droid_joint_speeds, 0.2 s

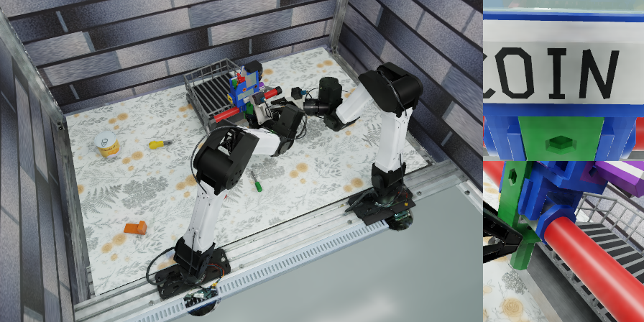R joints 9 106 35 62 -50 -28, 386 -114 123, 51 86 -11, 83 -45 34, 24. L joints -59 116 72 7 -64 -37, 373 -24 131, 95 16 -26, 18 -98 4, 24. Camera -344 303 955, 55 -22 -81, -38 -92 0

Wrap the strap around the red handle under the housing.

[0.00, 0.00, 0.00, 0.00, 0.00, 0.00, 0.75, -0.01, 0.00, -0.01, 0.00, -0.01, 0.00, 0.86]
